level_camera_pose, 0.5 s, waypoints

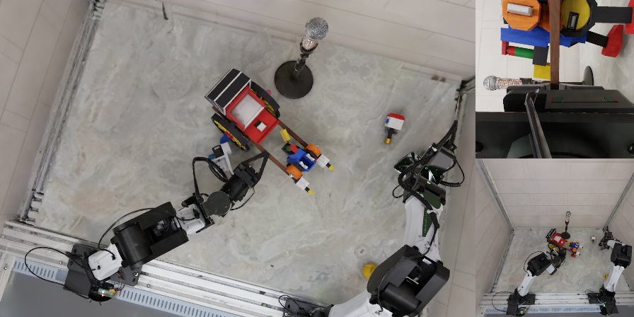R 509 1114 129, 35 87 34, -68 -1 73, 9. L 72 1030 143, 68 -1 74, 1 100 0, 10. Camera 1139, 0 99 13, 100 0 0
R627779282535587534432499573009 L518758286568499574501600500010

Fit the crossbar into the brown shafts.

R623768281539585534431502572000 L518758286568499574501600501000
